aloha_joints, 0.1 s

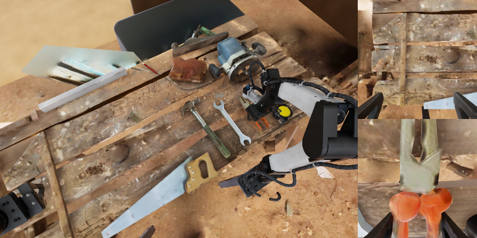R joints -30 92 51 -49 0 -29, 220 -440 32, 0 -1 -100, -2 -100 1, 61. L joints 12 77 99 -83 6 11, 281 351 319, 50 -1 -86, -1 -100 0, 94. Camera 103 23 784, 33 -19 -92, -50 -87 0
[0.205, 1.343, 1.733, -1.444, 0.106, 0.192, 1.00, -0.530, 1.598, 0.896, -0.861, 0.008, -0.508, 0.64]

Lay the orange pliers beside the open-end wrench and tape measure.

[0.205, 1.343, 1.733, -1.444, 0.106, 0.192, 1.00, -0.540, 1.607, 0.850, -0.786, -0.004, -0.501, 0.32]
